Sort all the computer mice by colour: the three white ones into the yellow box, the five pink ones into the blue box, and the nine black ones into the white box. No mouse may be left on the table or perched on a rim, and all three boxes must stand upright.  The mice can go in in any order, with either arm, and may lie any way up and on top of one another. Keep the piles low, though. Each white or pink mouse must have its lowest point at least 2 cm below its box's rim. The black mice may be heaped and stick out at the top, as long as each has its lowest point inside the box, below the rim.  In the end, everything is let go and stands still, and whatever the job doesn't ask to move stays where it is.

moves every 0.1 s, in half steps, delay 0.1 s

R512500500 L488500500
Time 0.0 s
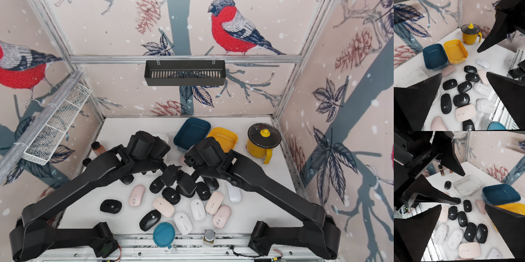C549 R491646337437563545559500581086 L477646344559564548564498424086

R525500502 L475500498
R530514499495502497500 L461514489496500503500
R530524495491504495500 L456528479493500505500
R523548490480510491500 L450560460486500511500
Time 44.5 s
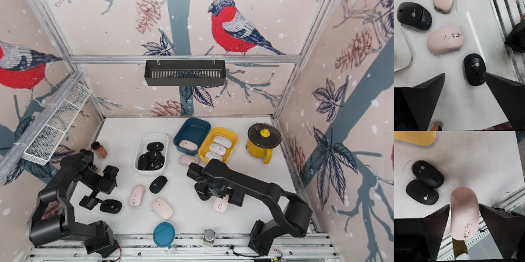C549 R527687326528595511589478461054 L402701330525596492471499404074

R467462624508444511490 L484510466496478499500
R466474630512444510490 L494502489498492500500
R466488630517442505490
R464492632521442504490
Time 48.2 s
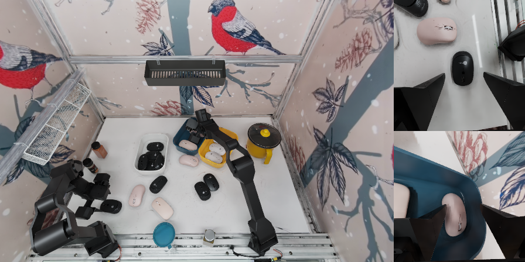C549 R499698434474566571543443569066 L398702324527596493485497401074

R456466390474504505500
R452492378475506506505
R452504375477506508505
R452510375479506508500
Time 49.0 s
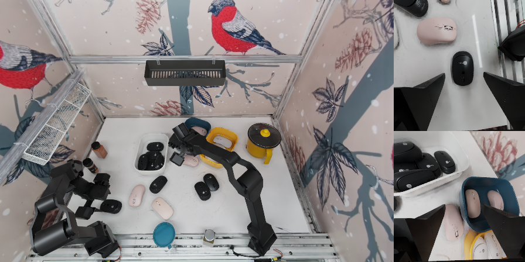C549 R480693388472581552553468578071 L398702324527596493485497401074

R452520375481508505500
R452522375480508503500
R452520375480508503500
R452518376482508503500
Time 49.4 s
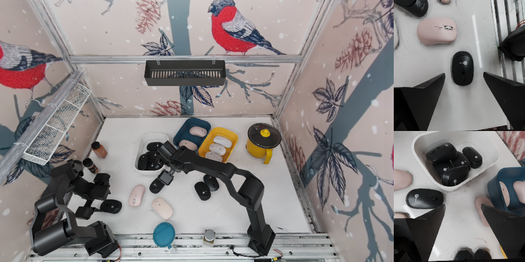C549 R470696363472586543558480579071 L398702324527596493485497401074

R452518376482510503500
R452518378484510503500
R453518380484510501500
R463512407488508500500
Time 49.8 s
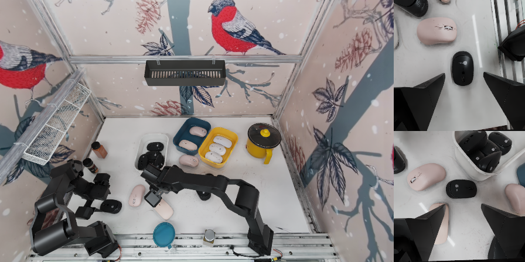C549 R460700338474590535564490576071 L398702324527596493485497401074

R473508430492506499500
R488506468
R496502490
hold
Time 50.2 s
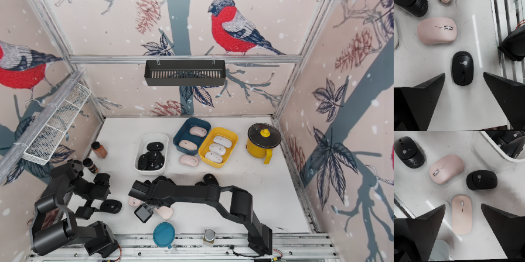C549 R456702326475592531567493574071 L398702324527596493485497401074

hold
hold
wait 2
R500520500 L500522500
R500542500 L502542498502498498500
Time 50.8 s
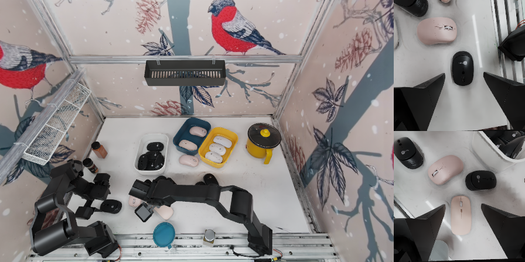C549 R456702326475592531567493574071 L398703324527596493485497401074

R502550500 L502542500
R500542500 L500532500
R500534500 L500524500
R500530498 L500524500
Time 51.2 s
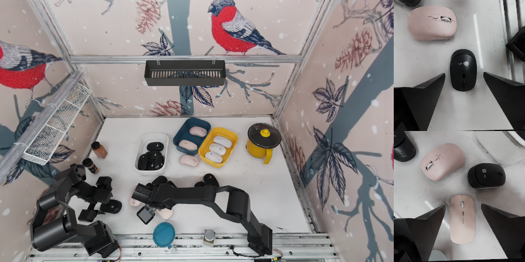C549 R456710326475592531567493574071 L398710324528596494487498401074

R500524498 L500522502
R500518500 L500520502
R502510502500502500472 L500516500
R500502500500502500472 L500512500
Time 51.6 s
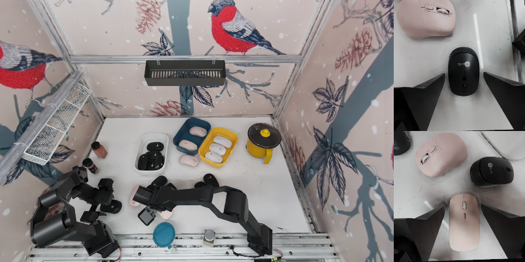C549 R456714326475592531567493574064 L398714324528596494486498401074

R500480500500500500485 L500506500500500500472
R500460500500500502492 L500502500498500500472
R508428523500498502492 L500482500494500499484
R516406544501496504492 L502464498489502498492
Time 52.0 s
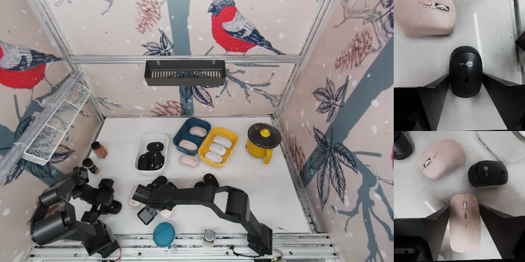C549 R456710327475592531567493574051 L398715324528596494486497401055

R526408581503492508490 L509426515494492503492
R534426602506488509490 L515400528501484508492
R539450617508486509490 L535402561498462514490
R540460621510486510490 L552416586493446517490
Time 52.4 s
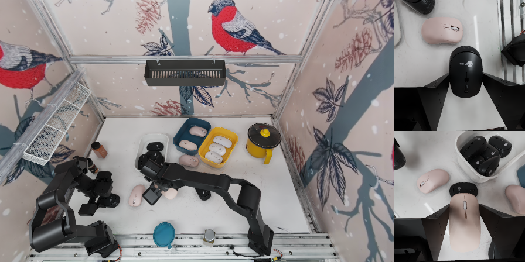C549 R462694343469590532563495577051 L401700328525596492494493400055

R540472625512488512490 L564444611495434517490
R541480627514488512490 L567466616497428517490
R541486629519488513490 L571488617500426514490
R539490629521488513490 L572498623506424513490
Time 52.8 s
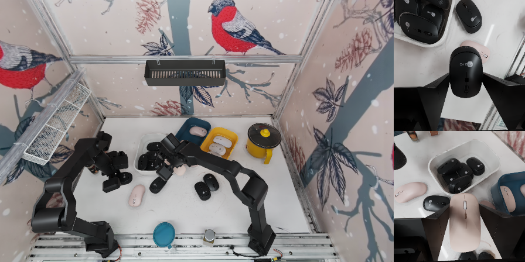C549 R470689369459584536557493582051 L413691349515599497539491408055

R541490629520490511490 L572506621510426508490
R541492629520490511490 L572510621513426506490
R541492629524490510490 L572510621514426502490
R541492629524490512490 L572510623516426499490
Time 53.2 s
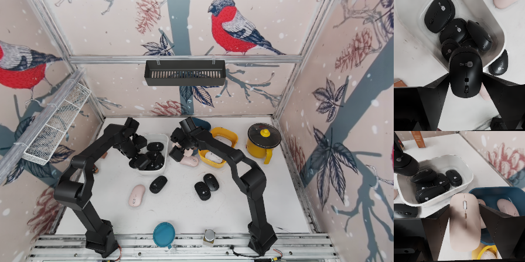C549 R478688395449574543552486584051 L428693373507599509580500440055

R540490625526492510490 L570508624519426495490
R538490623526492510490 L572510619521428492490
R529492596522494508490 L555508596517442493490
R521492571517496505490 L541506572513458494490
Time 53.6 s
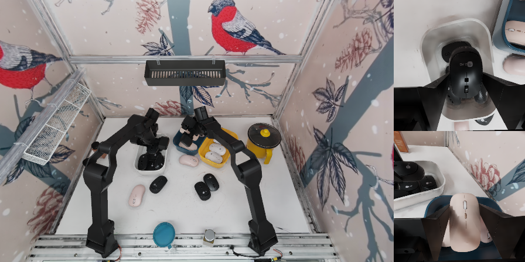C549 R486687420442562552548475584051 L442696396501597523599503486055

R508496533507498503490 L520500535508480497490
R502498512 L506500513502492500490
hold
hold
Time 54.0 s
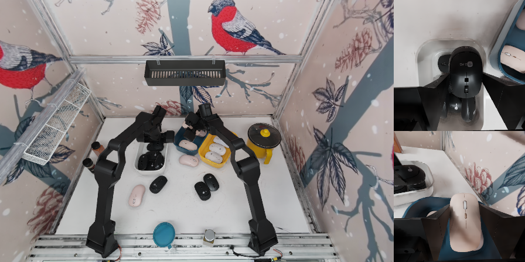C549 R488687426440559554548472583051 L446697402499596527600502499055

hold
hold
R500512498498500498490
R502524500495500497490
R500556500489500494490
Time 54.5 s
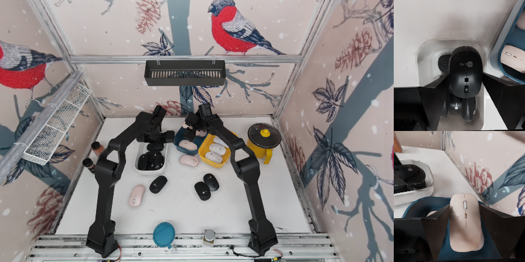C549 R488688426440559554548473584051 L446697402499596527600502499055

R500578502482500489490
R500578500482500491490
R500568500486500492490
R500544500493500495490 L500510500
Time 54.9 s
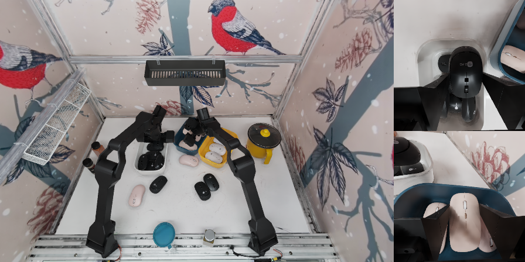C549 R488702426443568547546480586051 L446697402499596527600502499055

R498522502 L500520498498502500490
R500506502500500500514 L500532498494502501490
R500502500502500500513 L500540500492500501490
R500486498505500503510 L500534500494500501490
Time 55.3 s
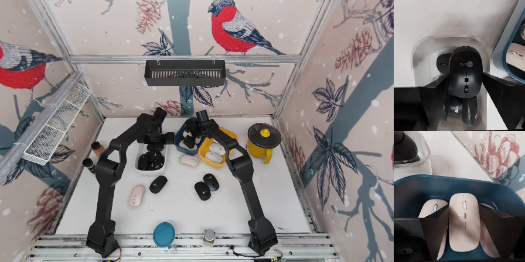C549 R488707426444570545546480587060 L445701402498597525600502499055

R500470500509502506500 L502522500
R523444480498506502500 L502508502500500500514
R545428458485510495500 L500504500500500500514
R571436431476514492500 L500484500504500499510
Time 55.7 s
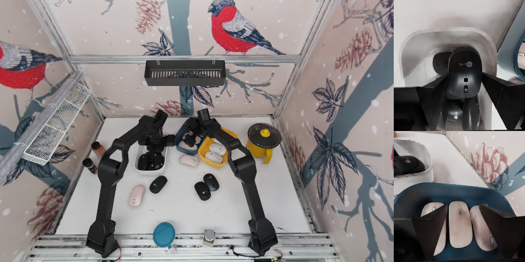C549 R490699424444568547548480585063 L445705402498597523600503499063

R587456416474518492500 L500468500510500496500
R597472408477522494500 L524444475507496495500
R599478405477524494500 L544434450503490495500
R599484405479524494512 L572454424495484497500
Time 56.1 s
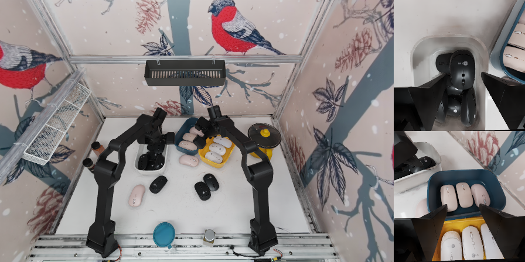C549 R507689407454578542558491581063 L448698400499596527600501500065

R599484405479524494512 L583482406488480500500
R599484405481526493506 L590504401492478499500
R599486405481526493500 L594510398497478496500
R601488405480528491500 L592514401503478495500
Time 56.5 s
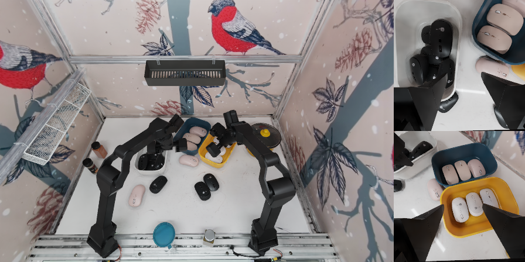C549 R527684388464585538571499570076 L464694381496598522599501514065

R601490403480528491500 L592516401503478495500
R599488403482526491500 L592520401503478495500
R601490403484528491500 L592520401503478495500
R601490403484528491500 L592518401505480495500
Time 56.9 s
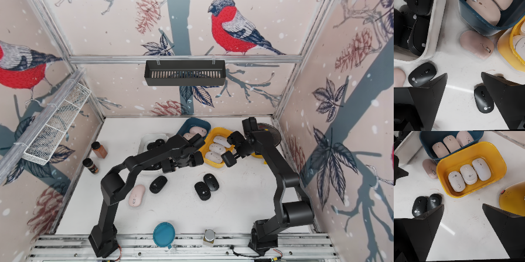C549 R546680368476591532583503555076 L483697361495597524596498528065

R601488403484528489500 L593520402505480493500
R599488403484528489500 L593520402505480493500
R599488403484528489500 L589518405505478493500
R599488403484528491500 L570514423505484495500
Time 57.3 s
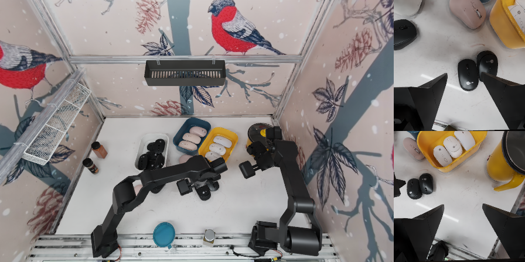C549 R566677349488596526593501537076 L501701341495596527591493541065

R597488406484528491500 L553510444503488495500
R576490426486522492500 L526506473502494498500
R557492443489516494500 L508502490
R527496471493508497500
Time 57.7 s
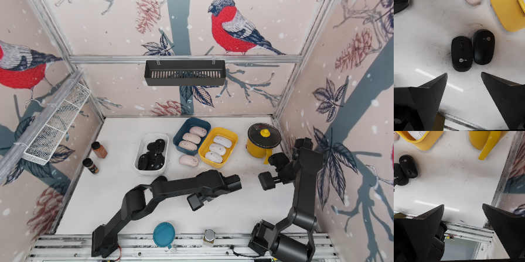C549 R583674332497598518598499522076 L510703331495596529587490548065

R510498490
hold
hold
hold
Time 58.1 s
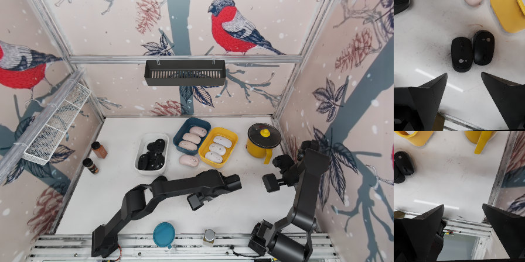C549 R585674329499599516598498519076 L510703331495596529587490548065

hold
L502520502497500505500
L503540504495500507500
L502546502495500507500
L502540500497500505500
L502534500499500504500
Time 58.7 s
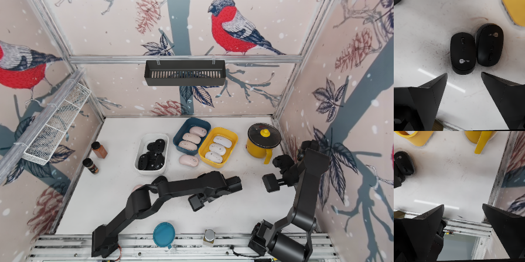C549 R585674329499599516598498519076 L510710332491596527588495548065

L500532498497500505500
L502522500
L500516500
L499506504
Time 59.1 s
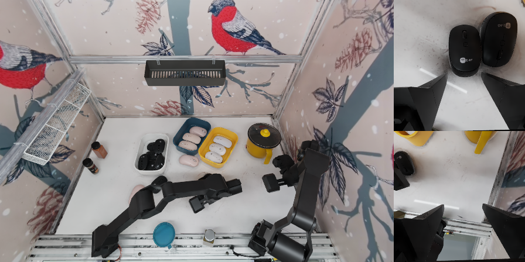C549 R585674329499599516598498519076 L510715331489596525588497548065

L494502509
L493500516
L489500518
L494500511
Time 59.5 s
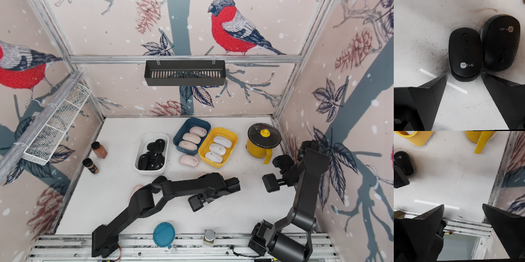C549 R585674329499599516598498519076 L509716333489596525588498548065

L497500505
L502498500500500502481
L502500500500500502481
L500480500502500500490
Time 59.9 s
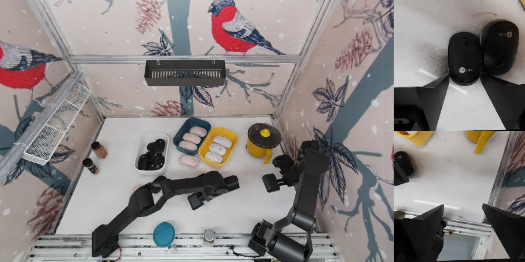C549 R585674329499599516598498519076 L509716335489596525588498548055

L500462500502500498493
L489424508501502494493
L476398516501506492493
L448400540497510492490
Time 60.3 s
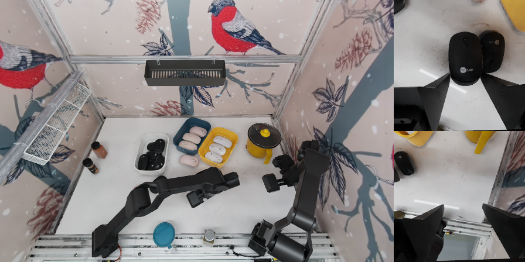C549 R585674329499599516598498519076 L507706335491596526588495547054

L427412558493514497490
L409442571486516502490
L401462574483516507504
L398482577484518503500
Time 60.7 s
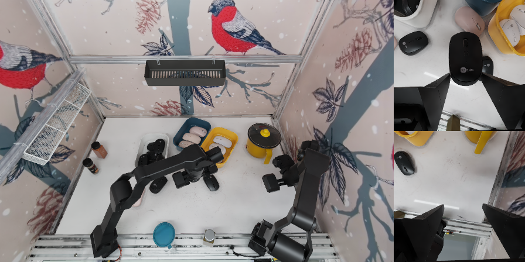C549 R585674329499599516598498519076 L493690348495598520592497539053

L396490581487520496500
L396500581493522493490
L395506583495522493490
L396510581496520490490
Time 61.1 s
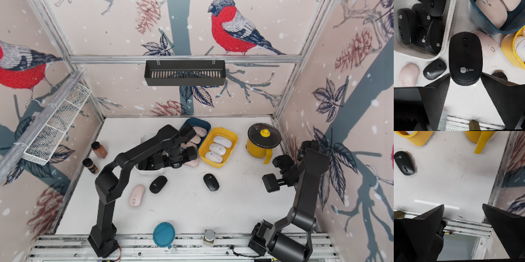C549 R585674329499599516598498519076 L472689364499599512596498526054

L396512581498520490504
L397510583502520489500
L397510585504522489500
L397510583506520491490
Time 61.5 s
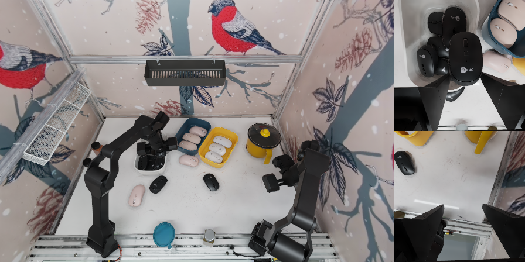C549 R585674329499599516598498519076 L451691381508599511599490513054

L400510580506520491490
L422506564507516493490
L440504551505512495504
L472500525504506497500
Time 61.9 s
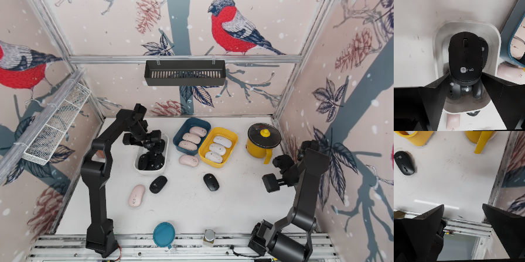C549 R585674329499599516598498519076 L432694396516598513599484500053

L491500508
L502500500500500500490
hold
hold
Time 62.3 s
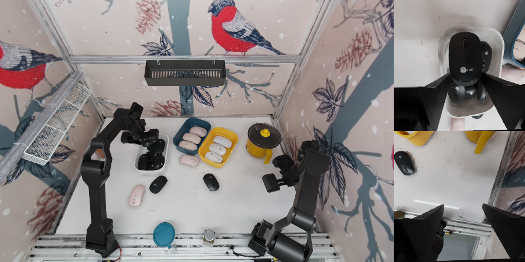C549 R585674329499599516598498519076 L430694398517598514598483498054

L500500500500500500504
hold
L498510500498500500500
L500520500496500501490
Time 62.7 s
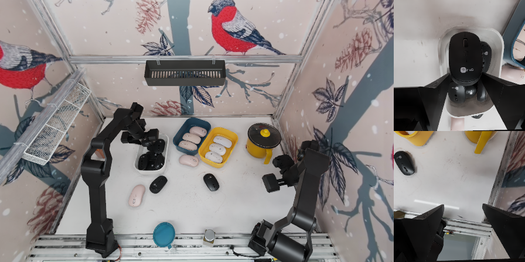C549 R585674329499599516598498519076 L430694398517598514598483498054

L502536500492500501490
L502546500490500502490
L500536500494500501504
L500522500
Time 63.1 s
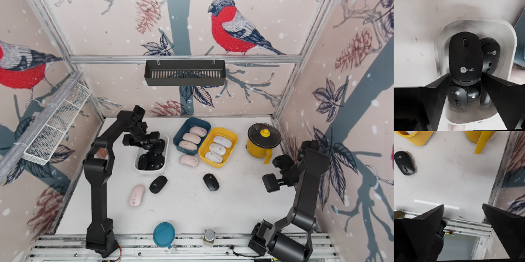C549 R585674329499599516598498519076 L430701398517598509599483499053

L500508502500500500515
L500504500500500500514
L500482500504500499509
L500462500508500499500
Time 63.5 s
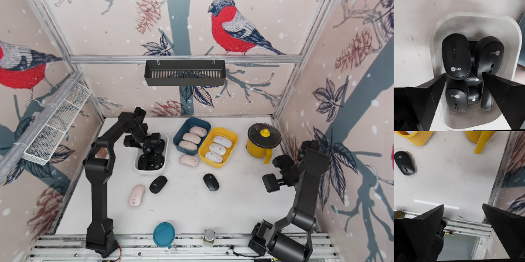C549 R585674329499599516598498519076 L431702398517598509599483499065

L531444482506494501500
L564438462502490502500
L598460444496484503500
L613484437492482501500
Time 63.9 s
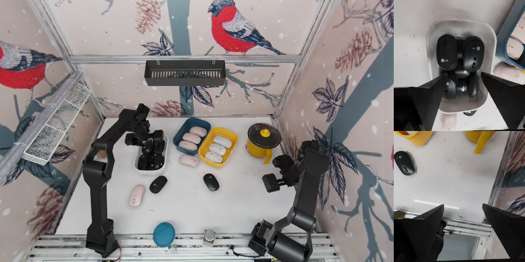C549 R585674329499599516598498519076 L439692393516598512599484503065

L618506433496480501510
L622512432500480500510
L620516432502478500500
L620518432504478497500
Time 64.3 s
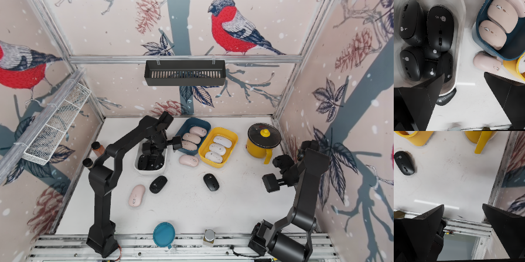C549 R585674329499599516598498519076 L463693379513598512597485517076

L620520432505480495500
L620522434503480495500
L622520434503480495500
L622520434505480493500
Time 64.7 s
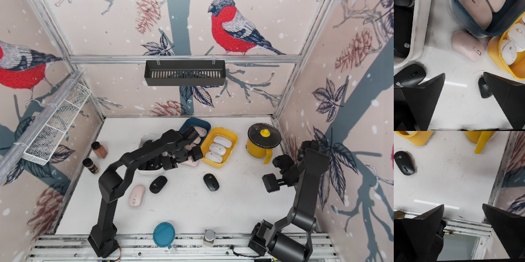C549 R585674329499599516598498519076 L487697366512598517594483530074

L620520434505482493500
L619520436505482491500
L595514449505484493500
L570512461503488493500
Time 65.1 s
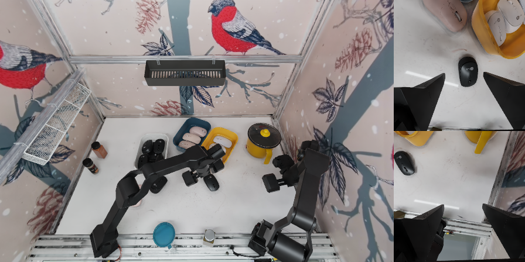C549 R585674329499599516598498519076 L510701352514596522588478541074

L536506484502494498500
L511502496
L498500500
hold
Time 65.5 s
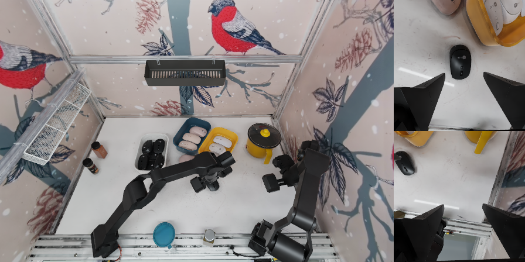C549 R585674329499599516598498519076 L517702349515596524586476545074

hold
hold
hold
L502518500498500500500
L502540500497500505500
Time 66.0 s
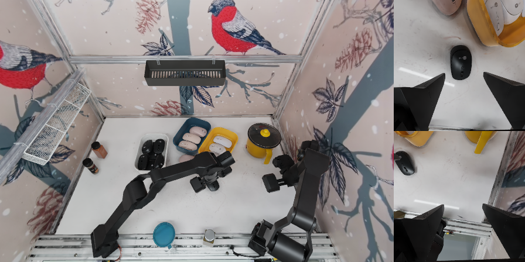C549 R585674329499599516598498519076 L516703349514596524586476545074

L502546500497500507500
L500542500497500507500
L500534500
L500532500497500505500
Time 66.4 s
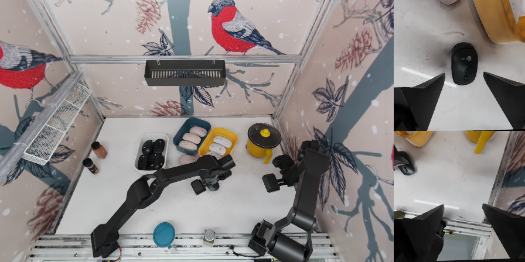C549 R585674329499599516598498519076 L517711349511597522587480545074

L500524498
L500516500
L500508500498500500472
L500502500500500500472
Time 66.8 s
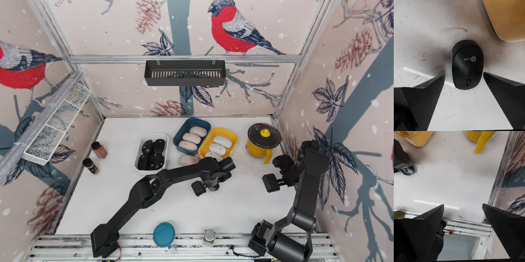C549 R585674329499599516598498519076 L517715349509597521587482545068

R483506509502488500500 L500488498503500495485
R467510518504478497500 L500472498506502491493
R435516536507458495500 L483432505504494489493
R413520550511444494500 L463402511501486494493
